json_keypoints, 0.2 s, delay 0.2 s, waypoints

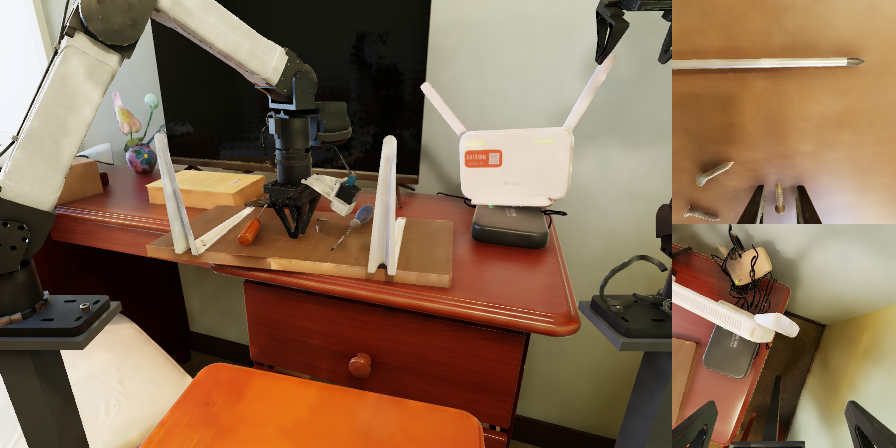R 278 -447 310, 45 0 -89, -1 -100 0, 95. L 250 87 33, 0 0 -100, -92 40 0, 23. Camera -408 1 289, 94 2 -35, 2 -100 -1
{"right": {"points": [223.8, -446.9, 416.8, 278.5, -389.7, 309.9, 277.4, -504.3, 309.4]}, "left": {"points": [249.8, 86.4, 153.1, 229.9, 95.5, 33.2, 269.1, 78.3, 33.0]}}

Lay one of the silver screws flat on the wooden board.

{"left": {"points": [249.8, 86.7, 162.7, 240.6, 91.7, 42.7, 259.0, 83.9, 42.7]}}
